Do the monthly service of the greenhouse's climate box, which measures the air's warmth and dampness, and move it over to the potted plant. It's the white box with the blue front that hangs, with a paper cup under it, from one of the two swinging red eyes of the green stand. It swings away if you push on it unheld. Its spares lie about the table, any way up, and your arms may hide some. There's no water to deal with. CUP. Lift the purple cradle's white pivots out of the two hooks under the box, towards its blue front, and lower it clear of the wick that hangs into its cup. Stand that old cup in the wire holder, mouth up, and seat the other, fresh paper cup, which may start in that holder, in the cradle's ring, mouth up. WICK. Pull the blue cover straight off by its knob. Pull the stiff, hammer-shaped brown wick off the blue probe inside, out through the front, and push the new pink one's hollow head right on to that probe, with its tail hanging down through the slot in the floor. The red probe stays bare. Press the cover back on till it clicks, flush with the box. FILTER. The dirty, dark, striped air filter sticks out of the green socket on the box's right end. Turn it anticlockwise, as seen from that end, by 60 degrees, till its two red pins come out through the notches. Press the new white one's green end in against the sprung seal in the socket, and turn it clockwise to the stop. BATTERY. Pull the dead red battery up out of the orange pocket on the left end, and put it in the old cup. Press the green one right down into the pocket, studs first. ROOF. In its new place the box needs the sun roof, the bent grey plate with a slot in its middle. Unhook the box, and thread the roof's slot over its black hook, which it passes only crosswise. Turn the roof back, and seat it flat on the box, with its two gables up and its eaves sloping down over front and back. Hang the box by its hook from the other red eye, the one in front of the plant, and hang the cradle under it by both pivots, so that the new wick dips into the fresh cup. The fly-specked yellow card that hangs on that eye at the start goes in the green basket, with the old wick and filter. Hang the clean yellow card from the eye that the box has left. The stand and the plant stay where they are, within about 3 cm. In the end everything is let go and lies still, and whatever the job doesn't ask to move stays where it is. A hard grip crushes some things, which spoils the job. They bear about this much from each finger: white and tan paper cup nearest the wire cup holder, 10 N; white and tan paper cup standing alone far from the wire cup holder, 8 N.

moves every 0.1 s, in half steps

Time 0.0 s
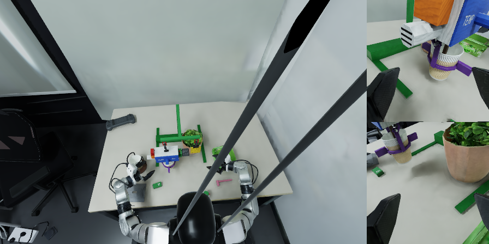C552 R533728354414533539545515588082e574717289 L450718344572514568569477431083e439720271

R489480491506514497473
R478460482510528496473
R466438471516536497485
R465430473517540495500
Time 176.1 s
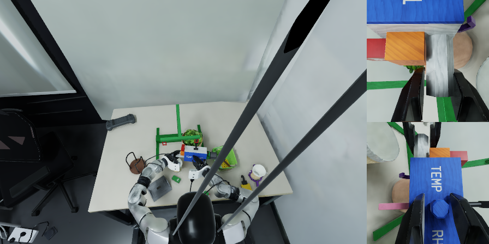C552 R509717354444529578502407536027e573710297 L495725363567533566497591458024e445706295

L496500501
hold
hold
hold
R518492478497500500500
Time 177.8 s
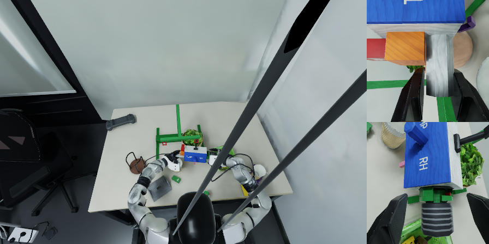C552 R530716356437559549505440580066e581700292 L495725363567533566497591458024e444706295

R535506506471496510500
R527504503478496509500
R521504500481496509500
R517502501484496509500
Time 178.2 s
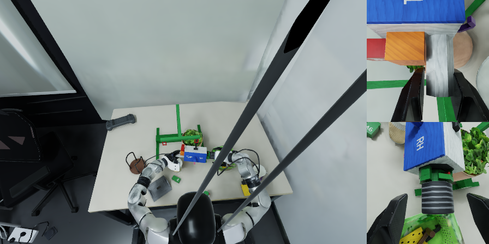C552 R537718357434564539506453588066e580699293 L495725363567533566497591458024e444706295

R514500501487496509500
R511500501488496508500
R513500499490496507500
R511500501490496507500
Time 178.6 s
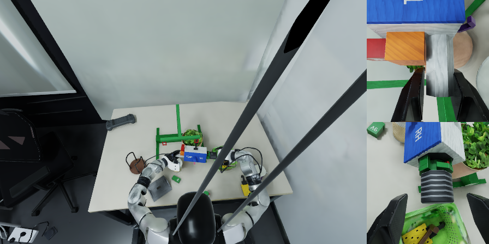C552 R540719357432565534506459591066e580698295 L495725363567533566497591458024e444706295

R507498499493498507500
R501496499495498507500
R497496497498498507500
R496496498
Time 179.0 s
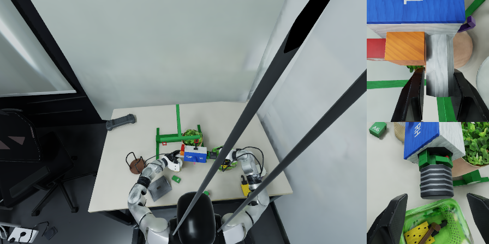C552 R541719357431565532507462592066e579698295 L495725363567533566497591458024e444706295

R493494498
R494494497
R496496498
R497496500
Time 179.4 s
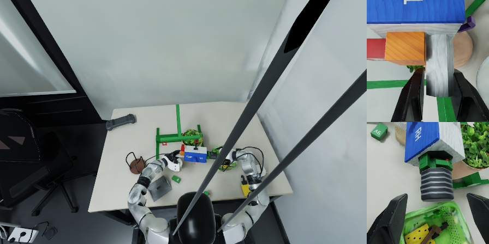C552 R541718357430564532507462592066e579698295 L495725363567533566497591458024e444706295

hold
hold
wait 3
R491508502
R484514506500500497500
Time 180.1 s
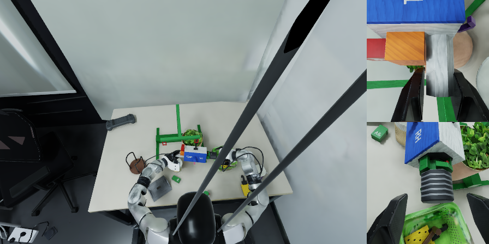C552 R540718357429563531507462592066e579699295 L495725363567533566497591458024e444706295

R481516509
R488514505
R491512505
R491512505
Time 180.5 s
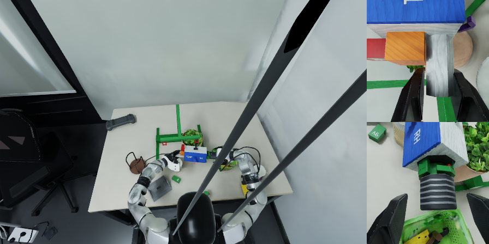C552 R537721358429564531507462592066e578700296 L495725363567533566497591458024e444706295

R487512506
R490512507502500496500
R490512507
R494510505
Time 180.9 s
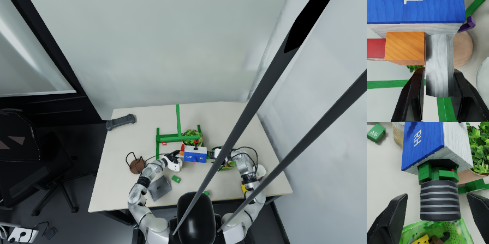C552 R535722359430564531506462592066e577700297 L495725363567533566497591458024e444706295

R498506504
R501504501
R501502501500500497460
R500502503501500499460
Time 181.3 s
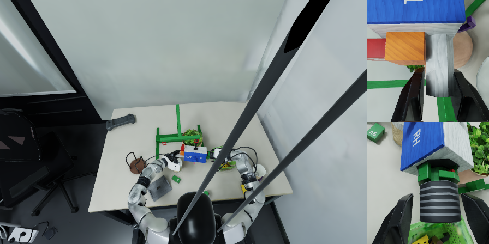C552 R535722359430564531506462592046e576701298 L495725363567533566497591458024e444706295

R501502501500500497460
R500502500500498497461
R500502500499500499461
R500502500500500500461
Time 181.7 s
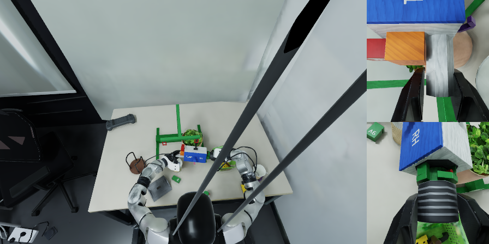C552 R535722359430564531506461592040e577701297 L495725363567533566497591458024e444706295

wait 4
R500502500514500498490
R500500500530500497490
R500496500540500496490
R500490503544500495490 L501496501
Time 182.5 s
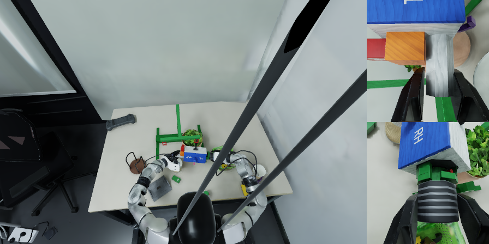C552 R535723360431559542506447585040e579703294 L495726362567534566496590458024e444706294

R501490504546500494490 L501496501
R501490504546500494490 L501496501
R503490503546500494490 L503496500
R503490503546500494490 L503496500
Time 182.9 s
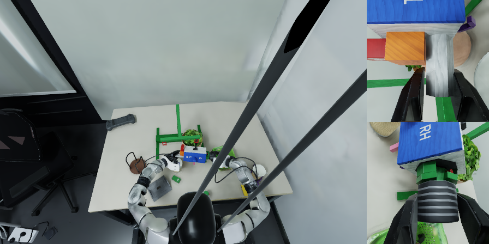C552 R535723360433548556504427568040e581706289 L495726363567534567496591458024e444706294

R503490503546500494490 L503496500
R504490504546500494490 L503498500
R504490504546500494490
R503492503544502495490
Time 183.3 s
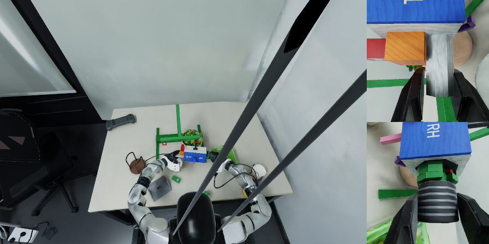C552 R535722360434534567502412547040e582708285 L495726363567533567497591458024e444706295

R504492502544502495490
R504492502544502495490
R504492502546502494490
R504494502544502495490
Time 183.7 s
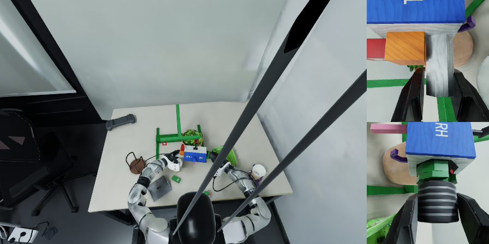C552 R535721361435517574499402522040e582711282 L495725363567533567497591459024e444706295

R503496500529500496490
R500498500514500498490
hold
hold
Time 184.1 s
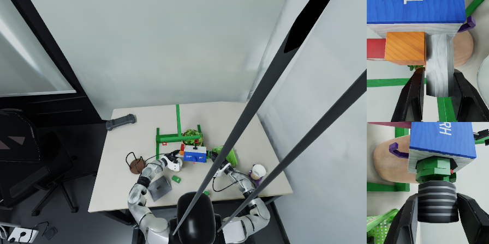C552 R536720361436511576497401512040e581712282 L495725363566533567497591459024e445706295

hold
hold
R504500499
R511500498
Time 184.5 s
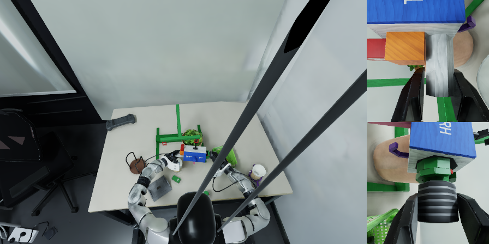C552 R536720361436511576498401512040e581712282 L495725363567533567497591458024e445706295

R511500498
R516498499
R520496501
R520496501
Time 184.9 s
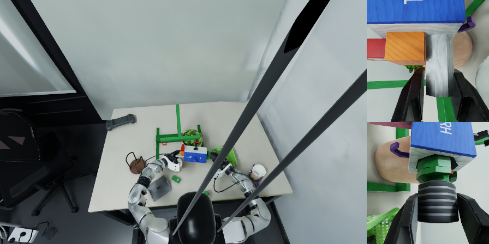C552 R537721360435511575498401513040e582712281 L495725362567533566497591458024e445706295

R522498504
R525498504 L497500503
R522498504
R524496503
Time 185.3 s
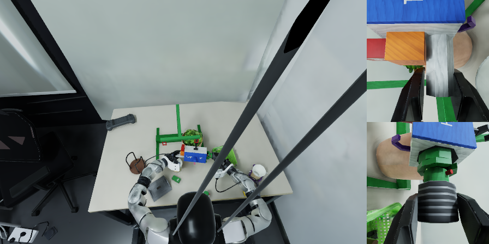C552 R539721360435511575498401513040e582711281 L495725363567533566497591458024e445706295

R524496503
R521494502
R515494502
R510494502
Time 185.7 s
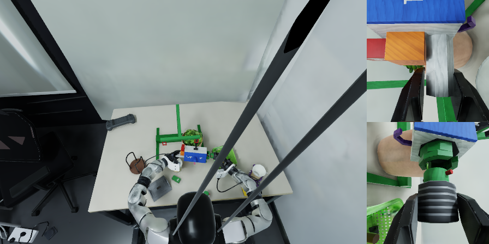C552 R541721360435511575498401513040e583710281 L495725363567533566497591458024e445706295

R508494503
R508494503
R508494503
R506494503
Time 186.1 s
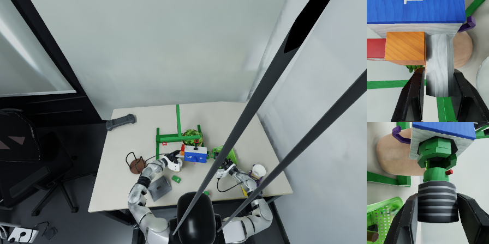C552 R542721360436511576498401513040e583710281 L495725363567533566497591458024e445706295

R504496502
hold
hold
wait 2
R515504502492502491490
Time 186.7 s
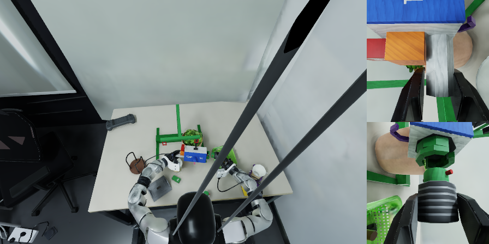C552 R542721360436512576497401513040e583709281 L495725363567533566497591458024e445706295

R530510503484504482490
R531514507476504473490
R522514510473504470490
R519516512471506467490
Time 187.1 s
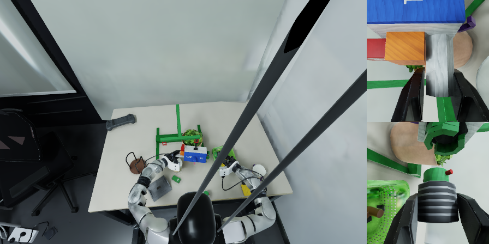C552 R547722362441531575483405526040e585705282 L495725363567533567497591458024e445706295

R517522509468506467490
R515522508469506469490
R515522508469506469490
R518524508468506467490
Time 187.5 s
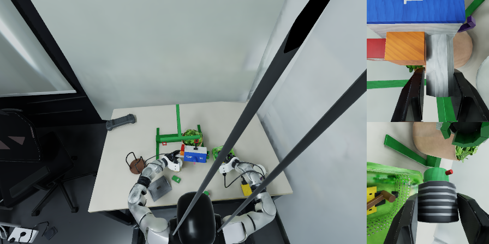C552 R549725363451554568466416542040e584701286 L495725363567533567497591458024e445706295

R521524508469506466490
R525526507468508464490
R524528505468506464490
R525528507468508464490
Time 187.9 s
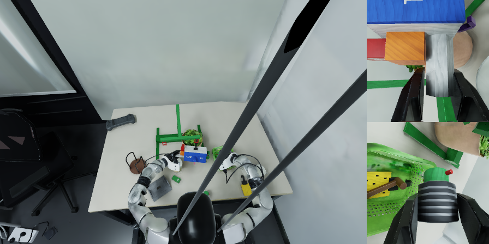C552 R552727365465573559453432556040e581698292 L495725363567533567497591458024e445706295

R525528507468508464490
R525528507468508464490
R525526507466506463490
R527532506466506463490
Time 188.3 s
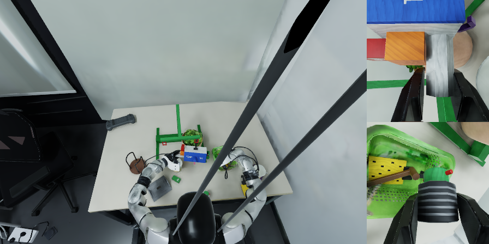C552 R555730367480586547445450567040e577696299 L495725363567533567497591458024e445706295

R528538504466506463490
R524558500477506472490
R517566498485504481490
R510560499493502490490
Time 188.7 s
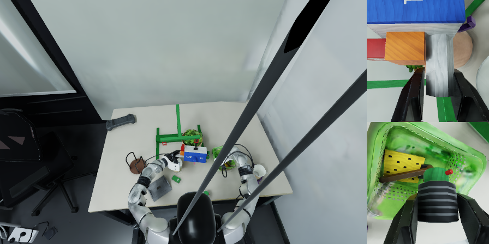C552 R558739367495594534440470574040e571696304 L495725363567533567497591458024e445706295

R504540502496500493490
R504532502497498494490
R503530500
R500532500
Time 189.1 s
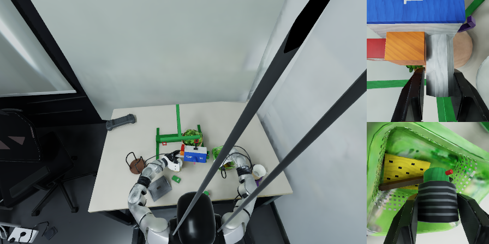C552 R559745367495594533440470575040e569698304 L495725363567533567497591458024e445706295

R500528500
R499526499
R500532494497498494490
R499536493495498494490
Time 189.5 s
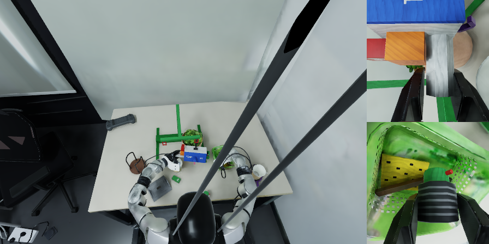C552 R559745369494593537441467573040e569698305 L495725363567533567497591458024e445706295

R499542490493498493490
R499544484490498492490
R500542482489498494490
R497540479488496492490
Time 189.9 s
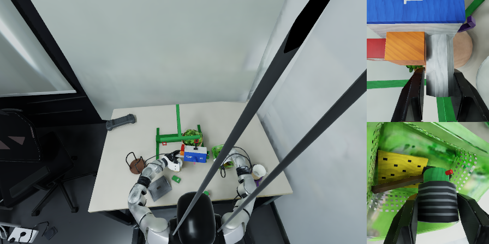C552 R560745371495591540443464574040e569699305 L495725363567533567497591458024e445706295

R495540477486496494514
R494540476486494494507
R494540476486494494505
R497510497
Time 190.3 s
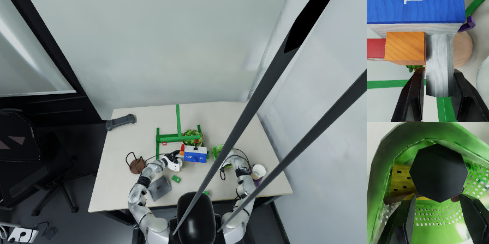C552 R559751367496594534440470574047e568700304 L495725363567533567497591458024e445706295

R501504499
R501504499
hold
hold
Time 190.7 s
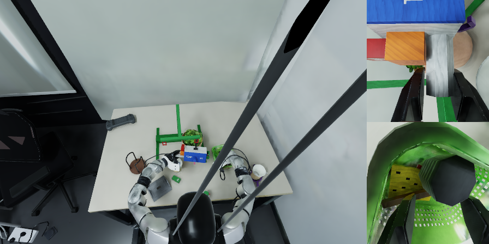C552 R558751367496594534439470574047e568700305 L495725363567533567497591458024e445706295

hold
hold
hold
R500482492
R502462485
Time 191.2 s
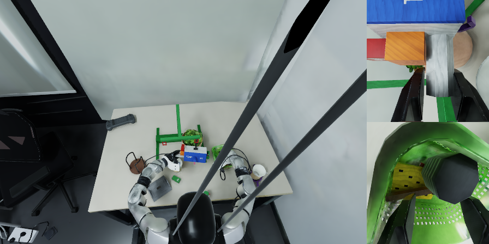C552 R560750366499595532439474575047e569700304 L495725363567533567497591458024e445706295

R499444484
R490430492505500506500
R490428495505500506500
R490426495505500506500
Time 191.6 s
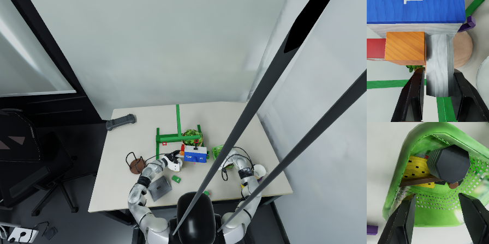C552 R560742362500595530439476575047e573697302 L495725363567533567497591458024e445706295

R481440482501498507500
R475456469495496507500
R467472460491494508500
R465484456488494508500
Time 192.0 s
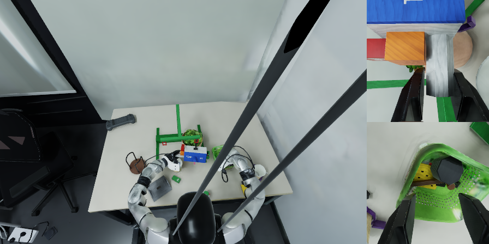C552 R557737356498597524437480575047e576696300 L495725363567533567497591458024e445706295

R461492454487494509500
R461496454487492509500
R454502450485492508520e510484491
R449504444484492509520e510480493
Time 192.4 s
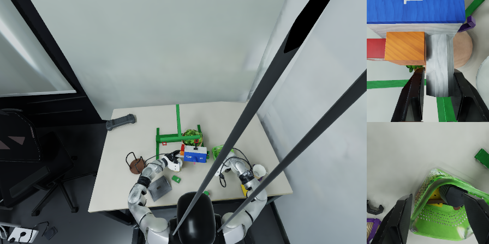C552 R551739347495599514435486574060e577696298 L495725363567533567497591458024e445706295

R458508454485494508511
R453510451485492511500
R453506448487494509500
R445508436485492511500
